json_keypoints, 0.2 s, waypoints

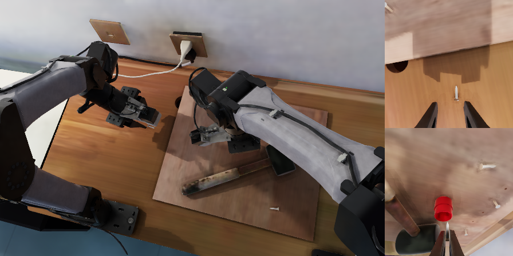R 251 -21 73, 11 -19 -98, 95 32 4, 7. L 260 252 37, -1 -46 -89, -98 20 -9, 35. Camera 50 -1 709, 29 17 -94, 22 -97 -11
{"right": {"points": [237.6, 2.2, 189.6, 238.1, -24.8, 71.9, 263.2, -16.5, 73.1]}, "left": {"points": [261.6, 308.1, 143.6, 233.3, 258.0, 34.8, 286.6, 246.9, 39.8]}}

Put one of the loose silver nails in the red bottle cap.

{"right": {"points": [235.9, -0.3, 191.4, 238.1, -28.6, 74.4, 257.0, -22.2, 74.9]}, "left": {"points": [260.9, 308.4, 144.8, 232.1, 256.9, 36.9, 284.7, 246.1, 41.5]}}
